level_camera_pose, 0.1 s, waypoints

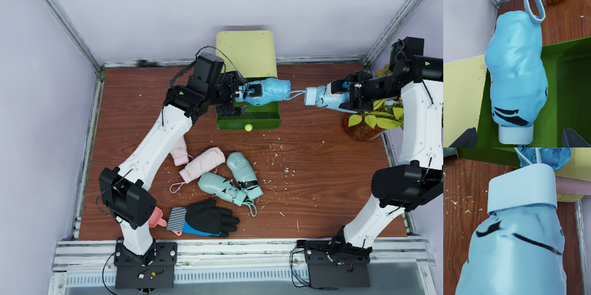R 327 672 408, -54 80 27, 2 -30 95, 45. L 52 666 422, 66 62 42, 7 51 -86, 68. Camera 927, -2 93 35, 100 2 0
R582668352446580527502470595045 L513667355566562542507551414068

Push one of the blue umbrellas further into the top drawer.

R578666348439576521500474596017 L513667355566562542507551414070
